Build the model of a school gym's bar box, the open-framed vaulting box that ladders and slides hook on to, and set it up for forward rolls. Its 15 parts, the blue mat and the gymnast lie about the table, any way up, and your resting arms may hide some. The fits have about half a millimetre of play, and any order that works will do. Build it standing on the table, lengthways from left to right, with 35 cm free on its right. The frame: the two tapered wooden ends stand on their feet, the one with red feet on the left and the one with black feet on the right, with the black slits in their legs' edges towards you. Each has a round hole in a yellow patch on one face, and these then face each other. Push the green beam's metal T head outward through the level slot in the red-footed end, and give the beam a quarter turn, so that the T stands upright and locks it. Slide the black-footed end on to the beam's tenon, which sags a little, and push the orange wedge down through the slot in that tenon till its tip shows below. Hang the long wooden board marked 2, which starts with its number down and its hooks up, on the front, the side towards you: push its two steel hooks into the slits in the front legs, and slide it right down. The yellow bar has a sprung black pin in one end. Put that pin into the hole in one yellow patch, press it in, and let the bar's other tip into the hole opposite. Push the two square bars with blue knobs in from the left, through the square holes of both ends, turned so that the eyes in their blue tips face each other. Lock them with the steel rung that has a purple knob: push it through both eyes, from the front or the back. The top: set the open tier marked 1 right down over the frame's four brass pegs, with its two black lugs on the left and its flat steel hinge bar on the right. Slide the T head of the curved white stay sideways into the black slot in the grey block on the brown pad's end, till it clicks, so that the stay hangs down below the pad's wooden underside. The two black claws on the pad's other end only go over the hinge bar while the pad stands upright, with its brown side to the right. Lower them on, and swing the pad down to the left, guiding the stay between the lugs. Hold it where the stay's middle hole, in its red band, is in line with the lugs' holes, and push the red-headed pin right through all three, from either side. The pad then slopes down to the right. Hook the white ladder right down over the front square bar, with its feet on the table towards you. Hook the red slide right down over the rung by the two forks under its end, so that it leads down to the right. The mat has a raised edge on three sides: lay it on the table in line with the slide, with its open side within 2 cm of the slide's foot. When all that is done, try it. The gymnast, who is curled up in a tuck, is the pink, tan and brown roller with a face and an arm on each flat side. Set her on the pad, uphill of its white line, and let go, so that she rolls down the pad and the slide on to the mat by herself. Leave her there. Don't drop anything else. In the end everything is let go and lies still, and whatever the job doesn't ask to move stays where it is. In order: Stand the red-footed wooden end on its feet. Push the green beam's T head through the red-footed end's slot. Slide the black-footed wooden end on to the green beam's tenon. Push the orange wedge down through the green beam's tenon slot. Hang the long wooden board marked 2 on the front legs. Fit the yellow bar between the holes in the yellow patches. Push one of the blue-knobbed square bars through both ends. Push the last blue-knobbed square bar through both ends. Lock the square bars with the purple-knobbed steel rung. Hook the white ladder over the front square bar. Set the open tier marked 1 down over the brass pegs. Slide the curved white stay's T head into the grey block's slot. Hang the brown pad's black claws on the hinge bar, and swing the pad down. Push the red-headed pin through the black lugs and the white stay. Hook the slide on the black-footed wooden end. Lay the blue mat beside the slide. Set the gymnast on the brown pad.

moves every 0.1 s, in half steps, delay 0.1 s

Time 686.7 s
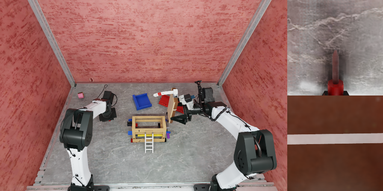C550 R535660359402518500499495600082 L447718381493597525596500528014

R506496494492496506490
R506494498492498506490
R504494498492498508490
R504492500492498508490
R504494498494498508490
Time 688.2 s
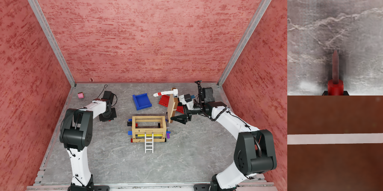C550 R535660359402517500499495600082 L447718381493597525596500528014

R506496496492498506490 L500484500
R504494498492498508490 L500464500
R504494498492498508490 L502448498502502500490
R506496498492498506490 L514426497508508502490
R506498494492496506490 L526408495514514505490
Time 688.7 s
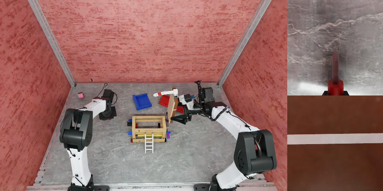C550 R535660359402518500499495600082 L447715383493597525596500528014

R506498494492496506490 L522418497514514505490
R506496494492496506490 L532414502520518507490
R506496496492498506490 L534418500522520509490
R504494498492498508490 L534422498523522511490
R504494498492498508490 L542416494527524512490
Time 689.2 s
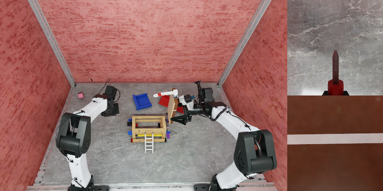C550 R535660358402518500499496600082 L453704383495594533598499519014

R504494498492498506490 L544418492529526514490
R506498494492496506490 L538428492527522514490
R506498494492496506490 L541430490529524512490
R506498494492496506490 L543428490533524512490
R506496496492498506490 L537432490531522512490
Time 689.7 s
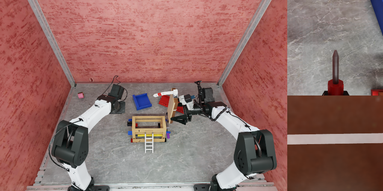C550 R535660359402518500499495600082 L465691382498588547600501501014

R506494498492498508490 L543426490536522510490
R504494498492498508490 L547426489538524510490
R504494498492498506490 L539436488536520508490
R506496496492498506490 L545432484538522508490
R506498494490496505490 L549430485540522506490
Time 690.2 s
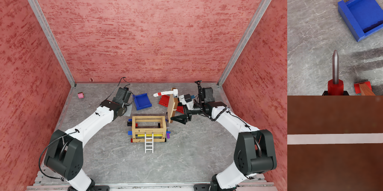C550 R535660359402518500499495600082 L477680377505579561598508483014

R506498494490496505490 L541434486538518506490
R506496494490498505490 L549434483540520504490
R504494498492498508490 L551434481542520504490
R504494498492498508490 L541440482538518504490
R504496496494498506490 L549440477542520502490
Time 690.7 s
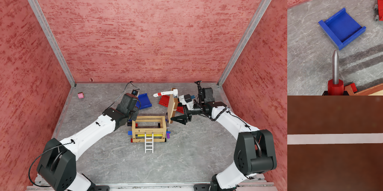C550 R535660359402518500499496600082 L488673372514568572593515468014

R506498494492496506490 L552440473544520500490
R506498492492496506490 L543446474540516500490
R506498494492496506490 L552446471542518498490
R504496496492498506490 L552446469544518496490
R504496496492498506490 L546454468542516494490
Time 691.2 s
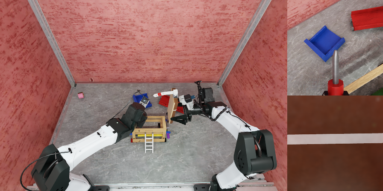C550 R535660359402518500499496600082 L500669364525556579586524456014

R504496498492498506490 L550458461542516492490
R506496496492498506490 L550462459543516490490
R506496496492498506490 L551464455543516490490
R504496496492498506490 L547472452541516490490
R504496496492498506490 L541476450541514488490
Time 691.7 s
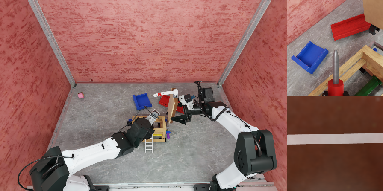C550 R535660359402518500499496600082 L512672353538544582577535446014

R506496496492498506490 L539484448541514488490
R506496496492498506490 L526476465533508486490
R506496496492496506490 L518482471529504486490
R504496494492496506490 L511488475525502487490
R506496496492498506490 L508500470523504489490
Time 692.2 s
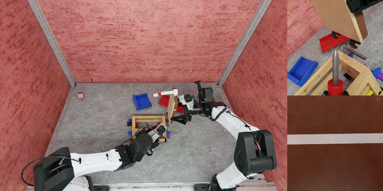C550 R535660359402518500499496600082 L519674342548530582570543443014

R504496498492498508490 L508502470519504491490
R504496498492498508490 L503494478519502489490
R506496496492498506490 L501486488515500489490
R506498494492496506490 L497486490513498489490
R506498494492496506490 L496488492511498489490
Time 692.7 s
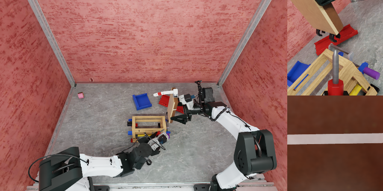C550 R535660359402517500499495600082 L522678337552525582567547443014

R506496494492496506490 L495494488511498491490
R506496496492498506490 L495498488508500492490
R504494498492498508490 L493498488508500492490
R504494498492498508490 L493496490508498492490
R506494498492498506490 L494494492508498492490
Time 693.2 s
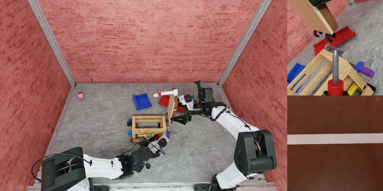C550 R535660359402518500499496600082 L522680334554522581566548443014

R506498494492496506490 L494490498506498492490
R506498494492496506490 L492486500506496492490
R506496494492496506490 L490486501506496492490
R506494496492498506490 L490488501504496492490
R504494498492498508490 L490490499504496492490
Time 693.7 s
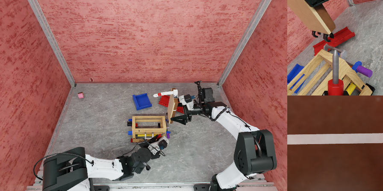C550 R535660358402518500499496600082 L522680334554521581566549443014

R504494498492498508490 L490490499504496492490
R506494498492498506490 L490490499504496492490
R506498494492496506490 L492490500504498492490
R506498494492496506490 L492492500504498494490
R506496494492496506490 L492492500504498494490
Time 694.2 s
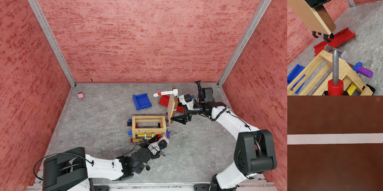C550 R535660359402518500499496600082 L522679334554520582567549444014

R504494496492498506490 L492492500502498494490
R504494498492498508490 L492492500502498494490
R504494498492498508490 L492492500502498494490
R504494498492498506490 L492494500502498494490
R506496494492496506490 L492492500502498494490
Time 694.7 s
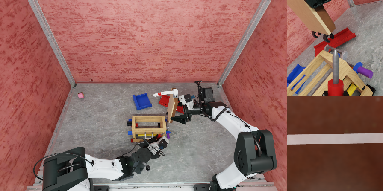C550 R535660359402517500499495600082 L522679334554520582566549444014

R506498494492496506490 L492492500502498494490
R506496494492496506490 L492494500502498494490
R504494496492498506490 L492492500502498494490
R504494498492498508490 L492492500502498494490
R504494498492498508490 L492494500502498494490
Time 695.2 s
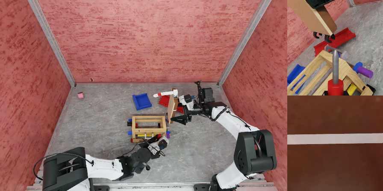C550 R535660358402518500499496600082 L522679334554520582566549444014

R504496496492498506490 L492492500502498494490
R506498494492496506490 L492494500502498494490
R506498494492496506490 L492492500502498494490
R506498494492496506490 L492492500502498494490
R506496496492498506490 L492492500502498494490
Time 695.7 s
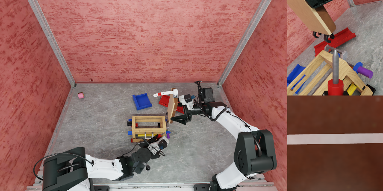C550 R535660359402518500499496600082 L522679334554520582566549444014

R504494496492498506490 L492492500502498494490
R504494498492498508490 L492494500502498494490
R506494498492498506490 L492492500502498494490
R506496496492498506490 L494490502502498494490
R506496494492496506490 L496488502502498492490
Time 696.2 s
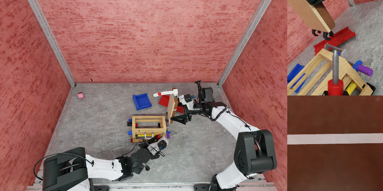C550 R535660359402518500499496600082 L522680333554521582566549444014

R506496494492496506490 L496488502502498494490
R504496496492498506490 L496490502502498494490
R504494498492498508490 L496490502502498494490
R506494498492498508490 L496490502502498494490
R506496496492498506490 L496490502502498494490
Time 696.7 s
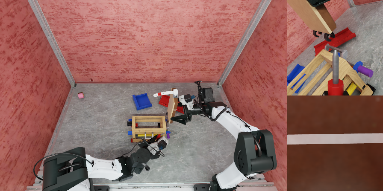C550 R535660359402518500499496600082 L522680333554520582567549444014

R506498494492496506490 L496492502
R506498494492496506490 L496492502
R506496494492496506490 L494492502
R506496496492498506490 L494494502
R504494498492498508490 L494494502
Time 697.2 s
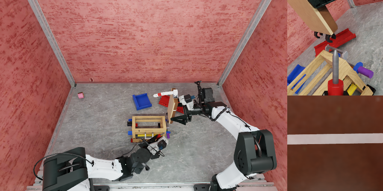C550 R535660358402518500499496600082 L522680333554520582567549444014

R504494498492498508490 L496492502
R506494498492498506490 L496492502
R506496494492496506490 L496492502
R506498494492496506490 L496492502
R504496496492498506490 L496492502
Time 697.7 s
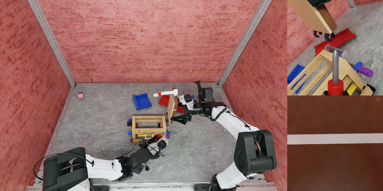C550 R535660359402518500499496600082 L522680333554520582567549444014

R504494498492498506490 L496492502
R506494498492498508490 L496492500
R506496496492498506490 L498494500
R506496496492498506490 L498494502
R506496496492496506490 L498494502
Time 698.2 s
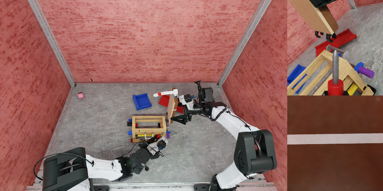C550 R535660359402518500499496600082 L521679334554519582568548444014

R504496496492496506490 L498496500
R506496496492498506490
R504494498492498508490
R504494498492498508490 L498496500
R504496496492498506490
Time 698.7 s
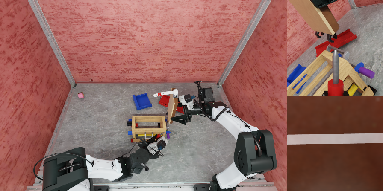C550 R535660359402518500499496600082 L521679334554518582568548445014

R506498494492496506490 L500496500
R506498494492496506490 L500496500
R506498494492496506490 L500496500
R504496496492498506490 L500496500
R504496498492498506490 L500496500
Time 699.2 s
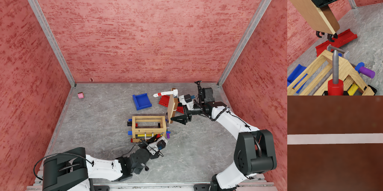C550 R535660358402518500499496600082 L521679334554518582568548445014

R504496498492498506490
R506496496492498506490
R506496496492498506490
R506502496492498506490
R506508496492498506490
R506510496492498506490
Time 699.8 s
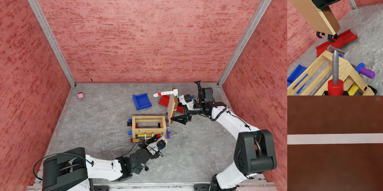C550 R535660359402518500499496600082 L521679334554518582568548445014

R506516496492498506490
R506520496492498506490
R506518496492498506490
R506520498492498506490
R508522498490498505490
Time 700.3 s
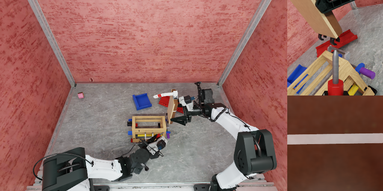C550 R535662358402518500499494600082 L521679334554518582568548445014

R508522498490498505490
R506524498488498505490
R506526500488498505490
R506528500488498505490
R506528500488498505490
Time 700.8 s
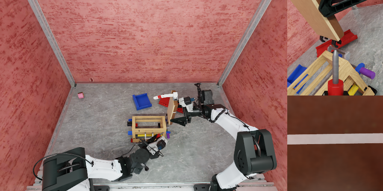C550 R535663358402517500499493600082 L521679334554518582568548445014

R508530500488498505490
R506530500486498505490
R506526500486498505490
R506524500486498505490
R506520500486498505490
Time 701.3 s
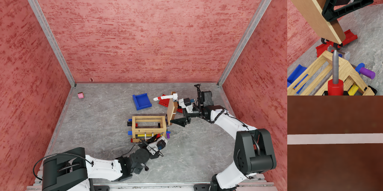C550 R535665358401517500499492600082 L521679334554518582568548445014

R506520500484498505490
R506520500484498505490
R506522500484498505490
R506522500484496505490
R506522498484496505490
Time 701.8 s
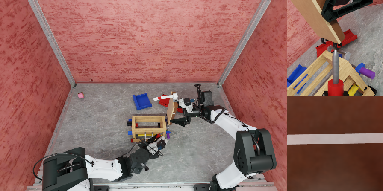C550 R535665358401517501499491600082 L521679334554518582568548445014

R506520498484498505490
R506514498486498505490
R506512498486498505490
R506512498486498505490
R506512496486498505490
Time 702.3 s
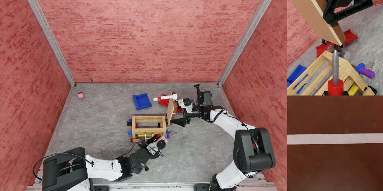C550 R535666359401517500499493600082 L521679334554518582568548445014

R506512496486498505490
R506512496486498505490
R508512496486498505490
R506512496486498505490
R506512496486498505490
R506512496486498505490
R506512496486496505490
R508512496488498505490
R506512498488498505490
R504512498490498505490
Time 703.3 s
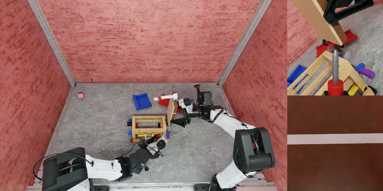C550 R535666358401517500499494600082 L521679334554518582568548445014

R504512498490498503490
R504512498490498503490
R504510498490498503490
R504510498490498503490
R504510498490498503490
R504510498490498503490
R504510498490498503490
R504510498490498503490
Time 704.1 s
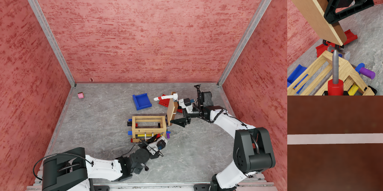C550 R535666358401516500499494600082 L521679334554518582568548445014

R504510498490498503490
R502508498492498502490
hold
hold
R500496500
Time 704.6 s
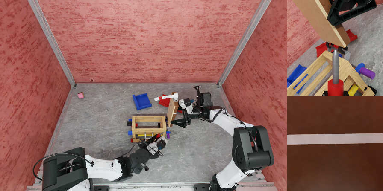C550 R536668358401516499498499600082 L521679334554518582568548445014

R500494502
R500494502
R500494504
R500494504
R500494504
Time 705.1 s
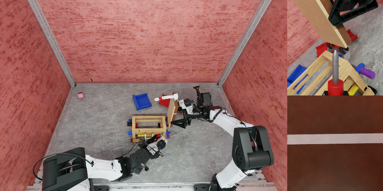C550 R536668358401515498498500600082 L521679334554518582568548445014

R500494506
R500494506
R500494506
R500494504
R500494506
R500494506
R500494506
R500494506
R500494506
R500494504
R500494502
R500494502
R500498504
R498500504
R498502504
R498504504
R498508504
R498512502
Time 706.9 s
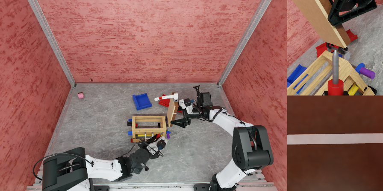C550 R536668358401515498498499600082 L521679334554518582568548445014

R496514502
R496516500
R496516498
R498514498
R498510498
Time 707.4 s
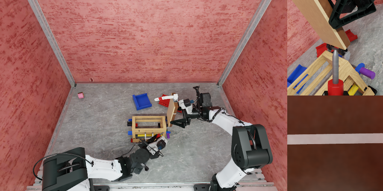C550 R536669359401515498498499600082 L521679334554518582568548445014

R498508498
R496508498
R496508498
R498508498
R498508498
R498508498
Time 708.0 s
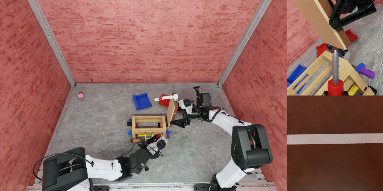C550 R536669359401515498498499600082 L521679334554518582568548445014

R496508498
R496508498
R496508498
R498508498
R498508498
R498508498
R498508498
R498506498
R498506498
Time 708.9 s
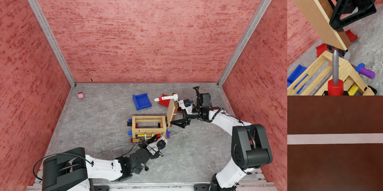C550 R536670359401515498498499600082 L521679334554518582568548445014

R498506498
R498506498
R498506500
R498506498
R498506498
R498506498
R498506500
R498508498
R498512498498500498490
R498514498
R498516498
R498514498
R498510498
R498510498
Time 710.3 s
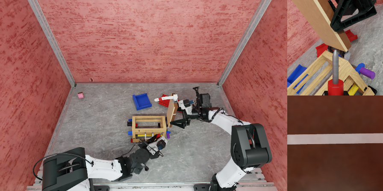C550 R536671359401515498498500600082 L521679334554518582568548445014

R498510498
R500510498
R500510498
R498510498
R498510496
R498510498
R498510498
R498510498
R498510498
R500510498
R500510498
R500510498
R498510498
R498510496
R498510498
R498510498
R498510498
R498510498
R500510498
R500510498
R498510498
R498510496
R494506496501500490490 L491492512496500498490
R488500495501500482490 L483484523494500496490
R486500495499500476490 L466474540486500491490
R484500497502502472490 L453472554481500489490
R486506495501502476490 L460480544480502491490
R486508495501500476490 L458488536477504489490
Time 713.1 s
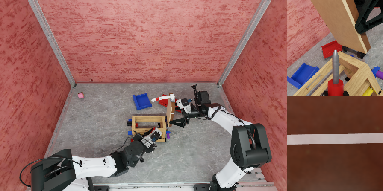C550 R535670359402522498498500600082 L514673341552518583573541445014

R486504495501500476490 L454496530473506488490
R488500497503500476490 L444494533471506486490
R488504495503500476490 L434492526469506484490
R488506495503500476490 L435494516467506482490
R488506495503500476490 L444500507467508482490
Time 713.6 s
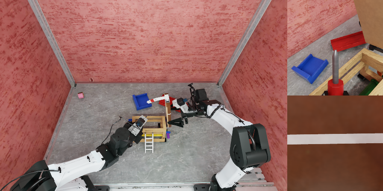C550 R533671358405532498498500600082 L500669349552524582578525443014

R488504497503502474490 L442504497465508480490
R488504497503502474490 L439508489461508478490
R488502497503502476490 L451506485467508480490
R488502495503500474490 L449510475465506476490
R488504495502500472490 L448518469461506474490
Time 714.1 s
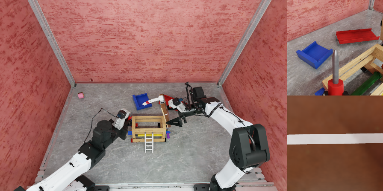C550 R531671359410543498498500600082 L485667351554530579582504442014

R490502495501500476490 L459518474469506478490
R490504497501502476490 L464528466467506476490
R492508498501502476490 L472542462465508478490
R492506498501502478490 L472544464467506480490
R492506500501502478490 L478548467469504482490
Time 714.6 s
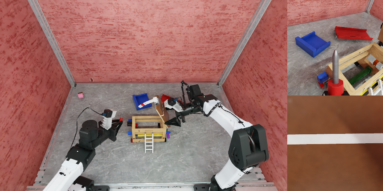C550 R529672358415553498497499600082 L474667347557533575582482446014

R494506500501502480490 L490550467471506482490
R494506500499502480490 L490552471473506484490
R496504500499502482490 L491546475477504487490
R496504500499502486490 L495536482483504489490
R496504498501502486490 L499532482484504491490
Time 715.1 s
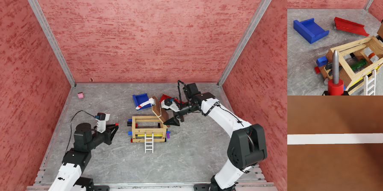C550 R528673358420560498497499600082 L470672343560536571580467450014

R496504498501502484490 L499532486486504493490
R494506498501502482490 L497534486486504495490
R494506500501502480490 L497536486486502495490
R496504500501502484490 L499532488488502495490
R498504500501502486490 L501528490490504497490
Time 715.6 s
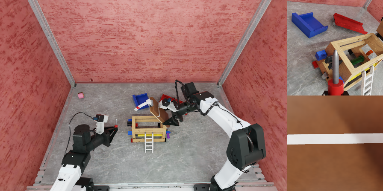C550 R527673358424565499497499600082 L469675342561537570579462451014

R500504498501502490490 L500522492492504498490
R500504498501502490490 L500520494494504498490
R500504498501502490490 L502520494494504500490
R500504498501502490490 L502520494494502500490
R500504500501502490490 L502518494494502500490
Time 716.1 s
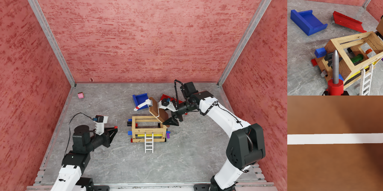C550 R527673358424566499497499600082 L468676341562537569578460452014

R500504498501502490490 L502518494494502500490
R500504498501502490490 L502518494
R500504498500502492490 L502518494
R500504500500502492490 L502518494
R500504498500500492490 L502516496
R500504498500500492490 L502510498
R500504500500502492490 L502506498
R500504500500502492490 L502504498
